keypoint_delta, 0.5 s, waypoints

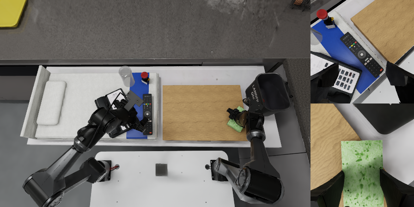R 383 857 215, 20 95 24, 80 -1 -61, 61. L -100 700 209, 34 86 39, 75 0 -66, 85. Camera 933, -4 94 33, 100 4 0

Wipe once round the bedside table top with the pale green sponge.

R499522417480505447426512516 L500500500504500497497500503
